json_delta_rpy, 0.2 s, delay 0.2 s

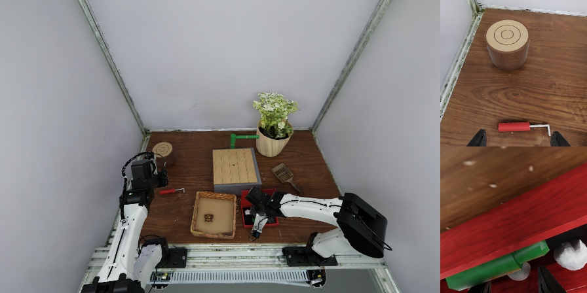R 184 -122 24, 26 3 -96, 37 92 13, 47. L 297 338 203, 76 8 -64, 11 -99 0, 60. Camera -121 62 873, 65 0 -76, -1 -100 -1

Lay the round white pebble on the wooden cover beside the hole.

{"right": {"position": {"x": -0.1, "y": 0.3, "z": 0.0}, "grip": 0.48}, "left": {"grip": 0.65}}
